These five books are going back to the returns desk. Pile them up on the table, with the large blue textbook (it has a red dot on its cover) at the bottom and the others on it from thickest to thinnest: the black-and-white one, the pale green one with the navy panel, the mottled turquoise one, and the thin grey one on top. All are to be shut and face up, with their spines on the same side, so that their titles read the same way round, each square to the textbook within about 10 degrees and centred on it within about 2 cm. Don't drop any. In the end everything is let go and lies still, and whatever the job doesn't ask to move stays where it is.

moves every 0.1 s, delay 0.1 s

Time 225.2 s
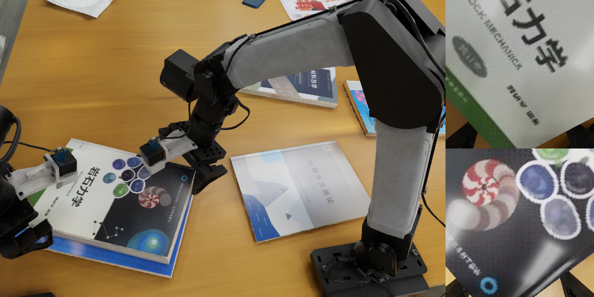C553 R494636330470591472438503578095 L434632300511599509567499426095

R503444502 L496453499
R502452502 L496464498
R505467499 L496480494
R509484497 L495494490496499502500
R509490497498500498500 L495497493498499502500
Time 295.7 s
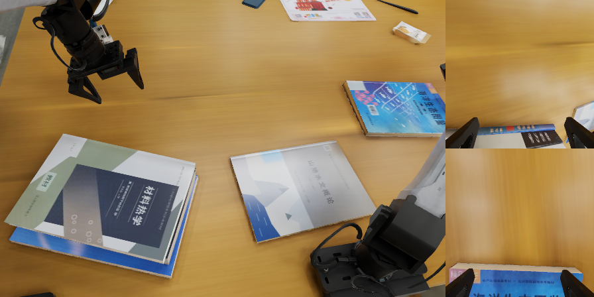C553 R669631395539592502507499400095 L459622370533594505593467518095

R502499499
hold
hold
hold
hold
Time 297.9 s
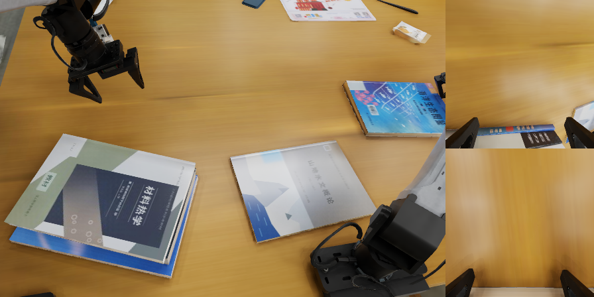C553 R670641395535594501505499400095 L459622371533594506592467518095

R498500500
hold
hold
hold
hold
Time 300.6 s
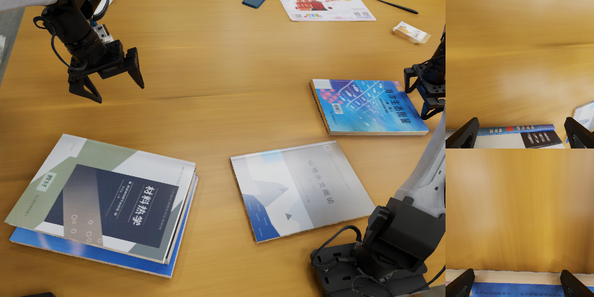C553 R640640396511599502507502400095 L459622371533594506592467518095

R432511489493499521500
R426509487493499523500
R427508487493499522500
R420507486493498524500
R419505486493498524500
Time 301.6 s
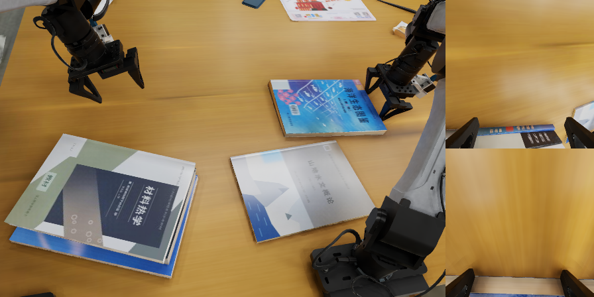C553 R611642394488599499510500401095 L459622371533594506592467518095

R434498488496500513500
R443498489496501511500
R439497489497501510500
R438497490497501509500
R447497490497501508500
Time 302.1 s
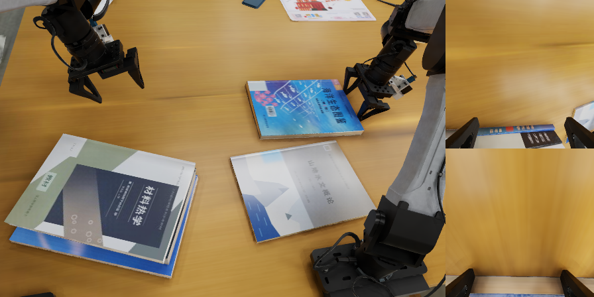C553 R596642393483598497511499401095 L459622371533594506592467518095

R443497490498500508500
R442497489498501507500
R450497489498501506500
R445497490498500506500
R443497490498501506500
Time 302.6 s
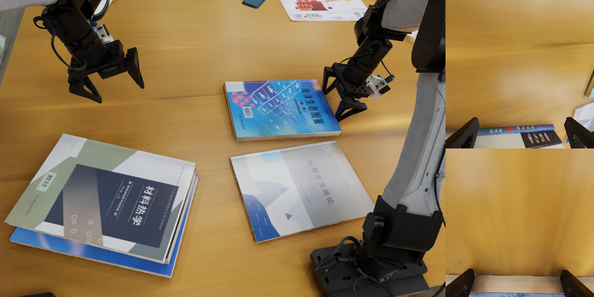C553 R582642392482598497513499401095 L459622371533594506592467518095

R451497489498501506500
R447497488498501506500
R445497488498501506500
R452496489498501506500
R448497488498501506500
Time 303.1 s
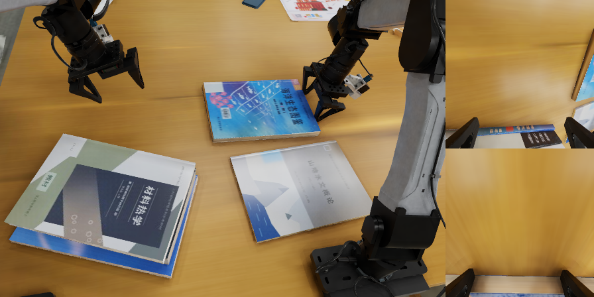C553 R567642390482598497515499401095 L459622371533594506592467518095

R446496487498500506500
R453496488498501506500
R448496487498501506500
R446496487498501506500
R453496488499501505500
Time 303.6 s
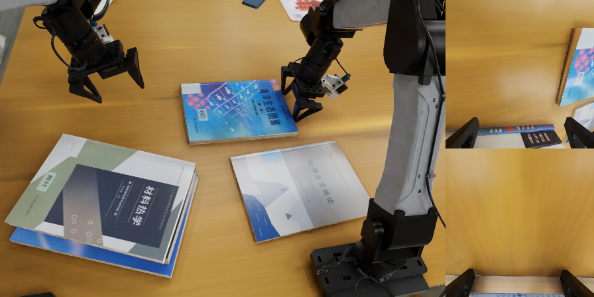C553 R554642389481598496516499401095 L459622371533594506592467518095

R450496487499500505500
R448496487499500505500
R455496488498501505500
R451496487498500505500
R448496488499500505500
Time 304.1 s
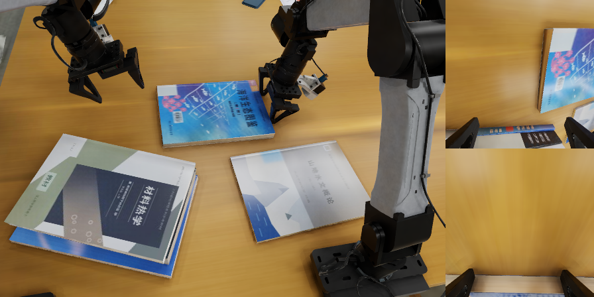C553 R540642386481598496518499402095 L459622371533594506592467518095

R454496491499500505500
R450497491499500505500
R450498492499501505500
R460499493498501505500
R464500493498501504500
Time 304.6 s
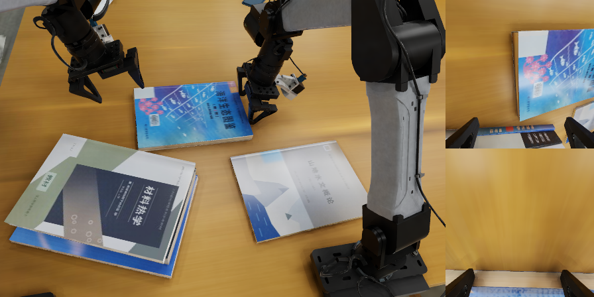C553 R525641384481598497520500402095 L459622371533594506592467518095

R468501493498501503500
R475502494498502503500
R480502494498502503500
R492503496498502502500
R499504498498502501500
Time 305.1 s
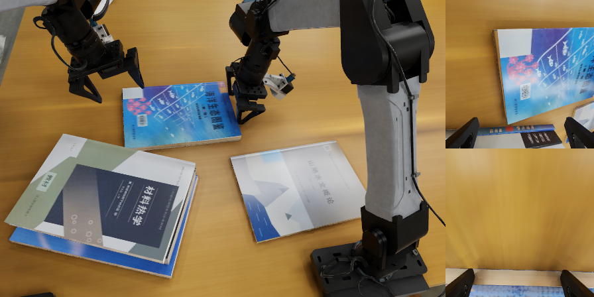C553 R521641383481598497519500402095 L459622371533594506592467518095

R502504499498502500500
R504502499
R505501499
R504494498
R504486498
R503486497
R501488498
R501491497
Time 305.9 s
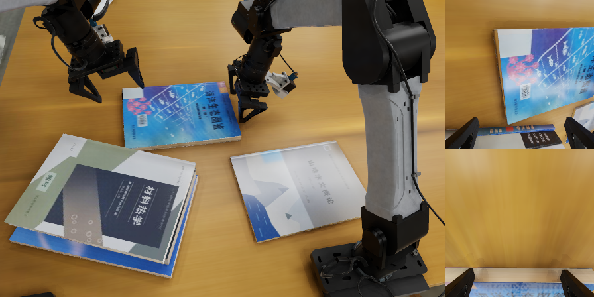C553 R522639383481598495518499402095 L459622371533594506592467518095

R501492498
R500492499
R500492499
R500492500
R499492500
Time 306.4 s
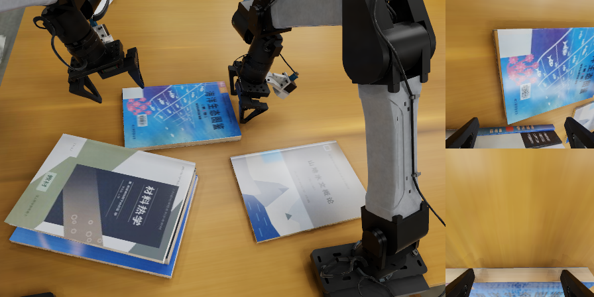C553 R523639382482598494518497402095 L459622371533594506592467518095

R499492501
R499493501
R499496502
hold
hold
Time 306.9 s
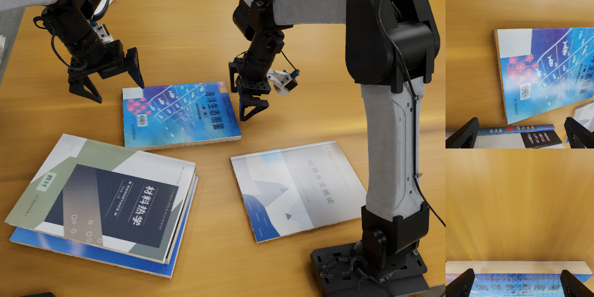C553 R522637383481598495518499402095 L459622371533594506592467518095

hold
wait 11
R500494499500500500460 L500501500500500500460
R500487499500500500460 L500501499500499500460
R500487499501495500477 L500502499500499500477
R499487500503490501500 L499504498
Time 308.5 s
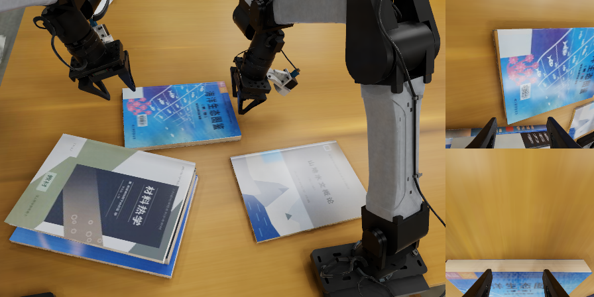C553 R522636383481598495518498402055 L459622371533594506592466518055

R498490499504483502500 L499504498
R497490498505477502500 L499504498
R496490499506473503500 L499503498
R496490499507471503500 L499504498
R496492500508470504500 L499504497
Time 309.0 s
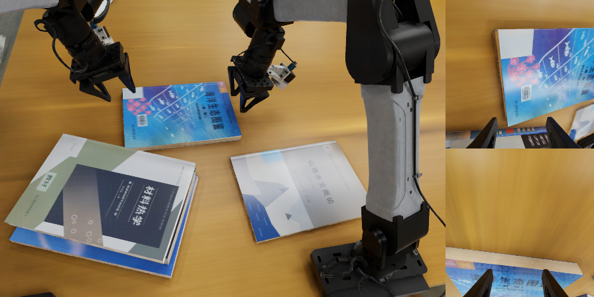C553 R522635382480598494540503409055 L459623371533594506592467519054

R496494500508469504500 L499503498500499500500
R496495500508469504500 L499503498
R495496500508469504500 L499503498
R495494500508469504500 L499502498500498500500
R495493500509469504500 L499502498
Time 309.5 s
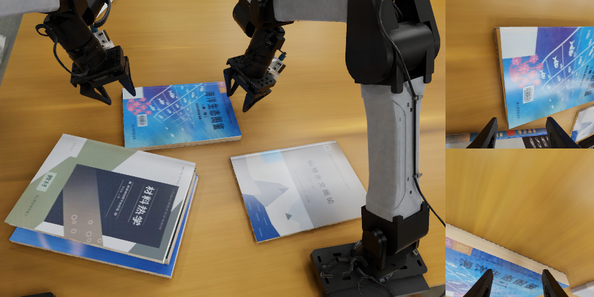C553 R522635382479598494569510428055 L459625370533594505592467519054

R495492500509469504500 L499501498
R494490500509469504500 L499501498
R494489500509469505500 L499501498
R493488500509469505500 L499501498
R493486500509469505500 L499500498
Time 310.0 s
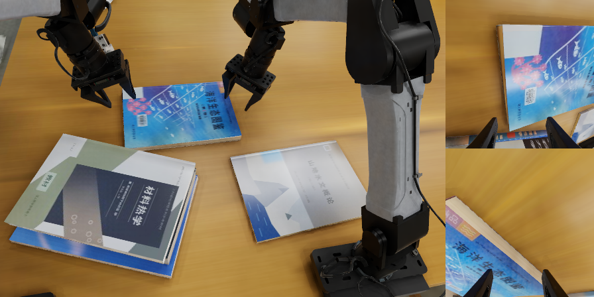C553 R521635382478597493589517457055 L459627370533594505592467520054

R493485500509469505500 L499500498
R492484500510468505500 L499500498
R492484500510468505500 L499499498501499500500
R491484499510468506500 L499499498
R490484499510468506500 L499498498
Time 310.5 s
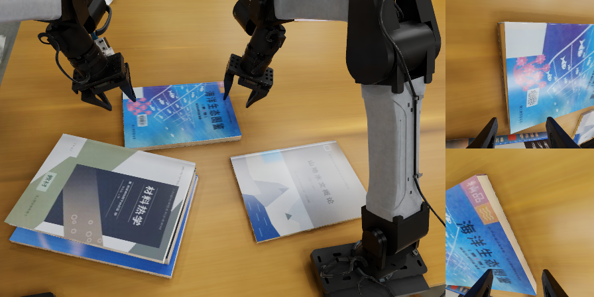C553 R521633381477597493597522491055 L459628369533594505592467521054

R490484499509473506500 L499498498
R491485500508477505500 L499497499501498500500
R491496500506484504500 L499505499
R492504500505490504500 L499512499
R492510500503494503500 L499517499
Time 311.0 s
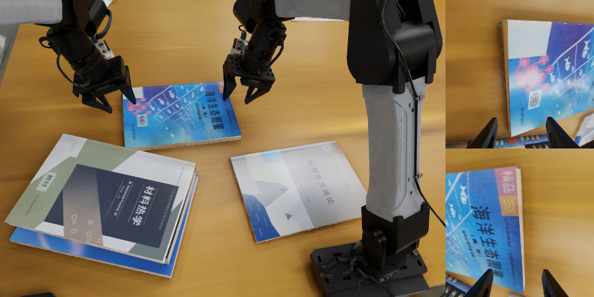C553 R520633382476597493596525515055 L459631369533594506592467522054

R493514499502496503500 L499516500
R493513499502496503500 L500513502
R492514498501497502500 L501513502
R491514497501497502500 L502513501
R490515497500497502500 L503514500
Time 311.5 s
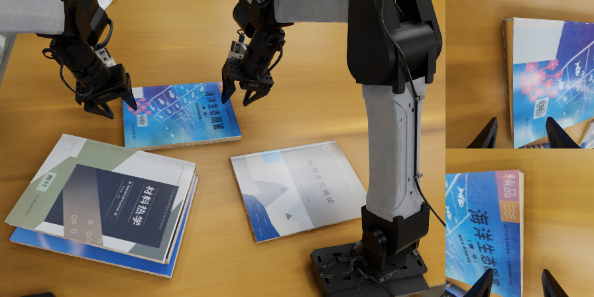C553 R520635382475597495595526517055 L459635369533594507592466522054

R491517495 L503514499
R491518495 L503514499
R492520494 L502513498
R493519494 L501510498
R494517494 L500507498
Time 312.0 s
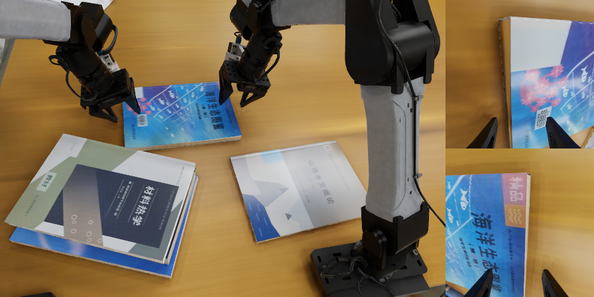C553 R518637382474597496595526518055 L460638370533594507592466522054

R495514494 L500505498
R495513494 L500505498
R496513494 L499505497
R496513494 L499505497
R496512494 L499504497
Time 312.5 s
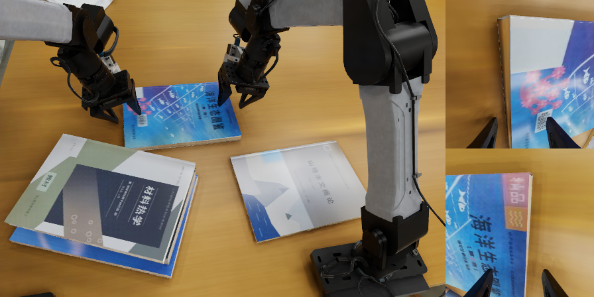C553 R518639382474596495595527519055 L460639369533594507592466522054

R497507496 L499502499
R498502499
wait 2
R492500500 L505500502
R486500500 L510500504
R483500499 L512500504
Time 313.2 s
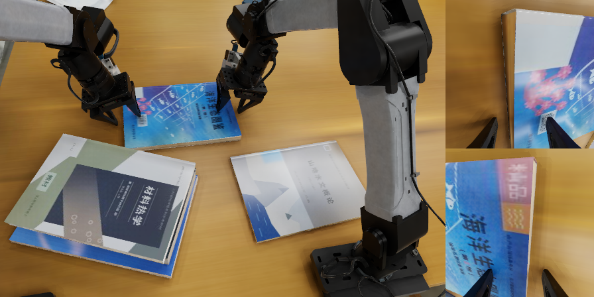C553 R517641380474596494594527519055 L460640369532594506592467523054

R483500499 L514499505
R485500499500500502500 L514499504501501497500
R485499499499500504500 L515498505502502495500
R486499499499499505500 L512498505501502495500
R486499499499499505500 L511498504501502495500
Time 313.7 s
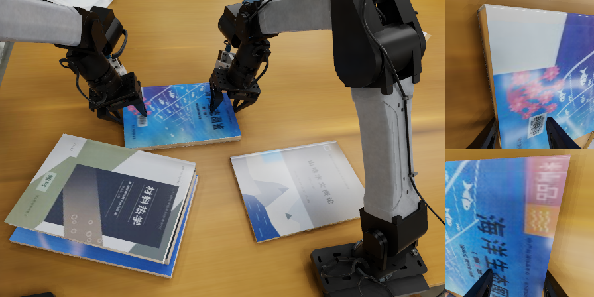C553 R514641380474596494594526520055 L463640370532594507592467522054

R486499499499499505500 L511498504501502495500
R486499499499499505500 L511498504501501495500
R477495498499498508500 L520493507503503492500
R468491497500496512500 L529488510505505488500
R462489496500495515500 L534485512507505486500
R456487495500494517500 L540482513508507484500
R459485496500495516500 L537481514508506485500
R462484498501496515500 L534480514508505486500
R462477499502495516500 L534472515509505485500
R461469500502495516500 L535464516509506485500
R461461500502495516500 L535456516509506485500
R461453499502495516500 L535448516509506485500
R462451499502496516500 L535445517510505485500
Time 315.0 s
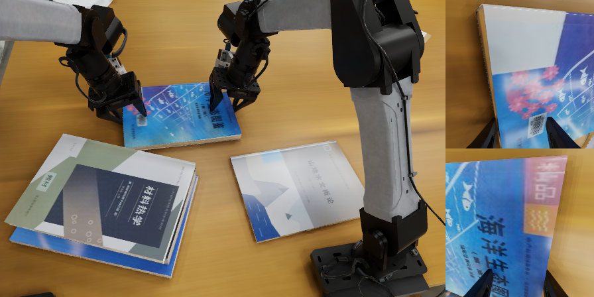C553 R513639380475597493595526519055 L463638369532595505592468522054

R462450498503496517500 L535445517511505484500
R462455498503496517500 L536450516512505484500
R462458498503496517500 L536453516512506484500
R462459499504496517500 L536453517513506484500
R463460500504496517500 L536453518513506484500
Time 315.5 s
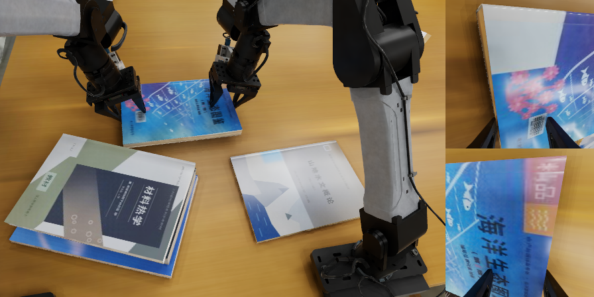C553 R513636379476597491595526519055 L463636369531595503592469523054

R463461500504496518500 L536453519514506484500
R463461500504496518500 L536454519514505484500
R463461500504496518500 L536454519514505484500
R463461500504496518500 L536454519514506484500
R461452506508496519500 L535444524517505483500
R460443512511496520500 L534434529520505483500
R460443512511496520500 L534435529520505483500
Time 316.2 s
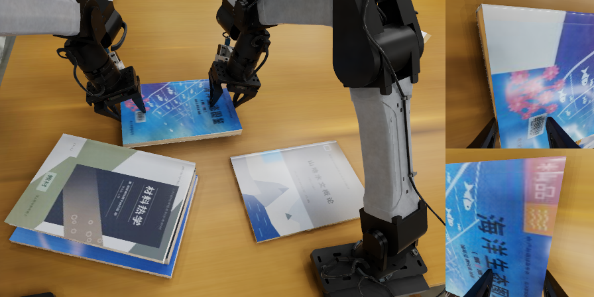C553 R513636380476597492595526519055 L463635369531595503592469523054

R461444511510496520500 L535436528520505483500
R462448508509496519500 L537439525519506483500
R464450505508496519500 L538442523518506483500
R464451505508496519500 L538444523518506483500
R464446504508496519500 L538438522518506483500
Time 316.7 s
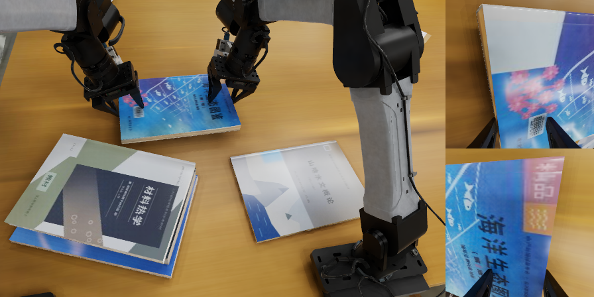C553 R512634381474596493594526520055 L462633370531595505592469524054

R464446505508496519500 L538438522518506483500
R464446504508496519500 L538439522518506483500
R464447504508496519500 L538440522518507483500
R465448504508496519500 L538442522518507483500
R465449504508496518500 L538443522517507483500
R465444503508496518500 L538438522517506483500
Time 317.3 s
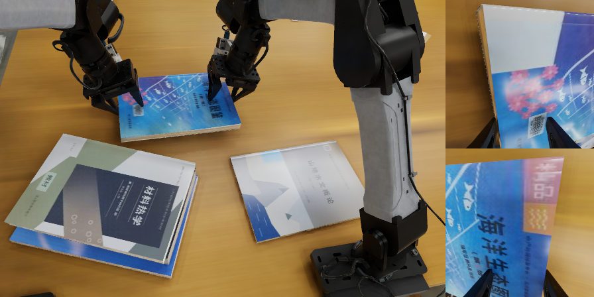C553 R512633381474596494594527520055 L462632370531595505592469524054

R465444503508496518500 L538438522517506483500
R465445503508496519500 L538441521518506483500
R465442503508496519500 L538438520518507482500
R465443503508496518500 L538439521518507482500
R465445503508496518500 L538441520517507482500
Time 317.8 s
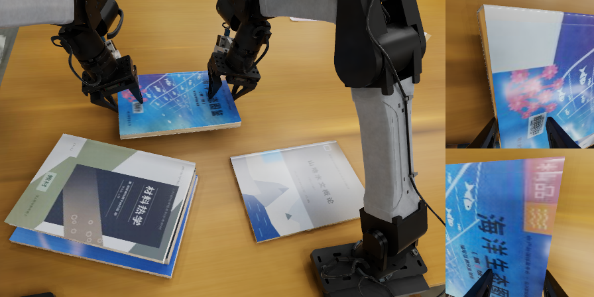C553 R512631381474596494594527520055 L462630370530595505592469523054

R465447503508496518500 L538443520517507482500
R466444502508496518500 L538438520517507483500
R466444502508496518500 L538439520517507482500
R466445502508496518500 L538440520517507482500
R466442501508496518500 L538438519517507482500
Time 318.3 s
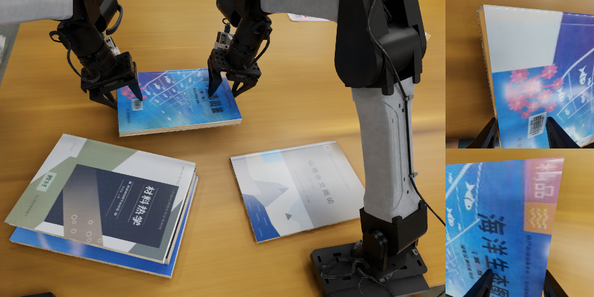C553 R512629382474596494594527520055 L462628370530595505592469524054

R466444501508496518500 L538439519517507482500
R466445501508496518500 L538440519517507482500
R466442501508496518500 L538437518517507482500
R466444501508496518500 L538438518518507482500
R466445501508496518500 L538439518518507482500
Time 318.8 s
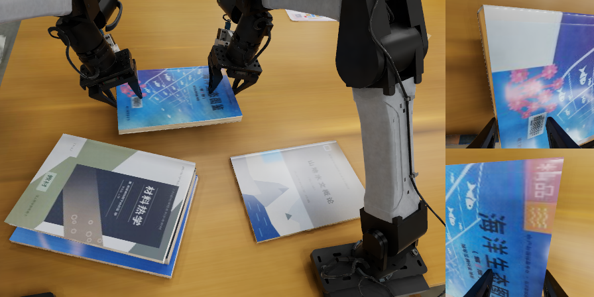C553 R512626382474596494594527520055 L462626370530595505592469524054

R466448501508496518500 L538442518518507482500
R467445500507496518500 L538439518517507482500
R467445500507496518500 L538440518517507483500
R467446500507496518500 L538440518517507483500
R467445500508496518500 L538438517517507482500
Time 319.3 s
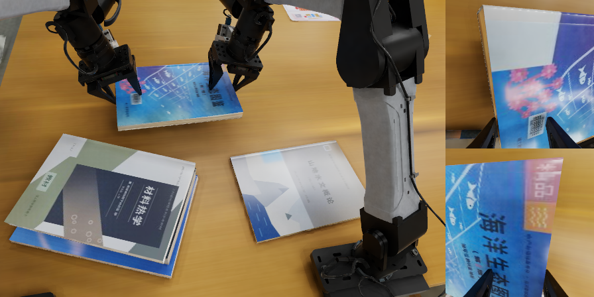C553 R512624382474596494594527520055 L462623370530595505592469524054

R467446499507496518500 L538440517517507482500
R467447499507496518500 L538441517517507482500
R467443499507496518500 L538438516517507482500
R467445499508496518500 L538439516517507482500
R467447499508496518500 L538440516517507482500
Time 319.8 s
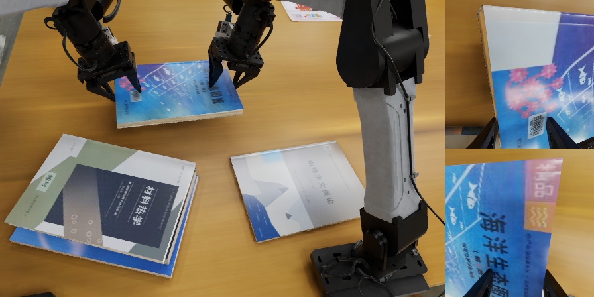C553 R512622382474596494594527520055 L462621370530595505592469524054

R468445498507496518500 L538437516517507482500
R468447498507496518500 L538438516517507482500
R468447498507496518500 L538440516517507482500
R466454490506497518500 L534447508516507483500
R464457481505498517500 L530452501514508483500
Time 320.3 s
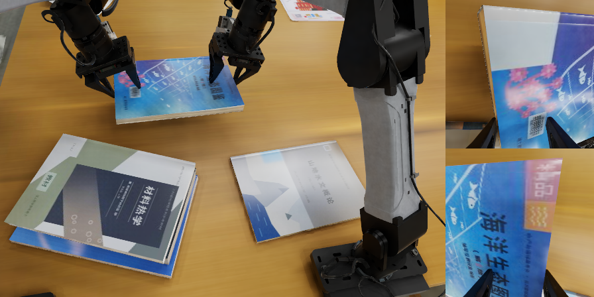C553 R512620382474596494594527520055 L462619371530595505592469524054

R459457469505500518500 L523453492514510483500
R455457461505501519500 L517456486513511483500
R450457459507502520500 L514459482513512482500
R449457461508504520500 L515460482514513482500
R449457464508506521500 L516462481514514482500
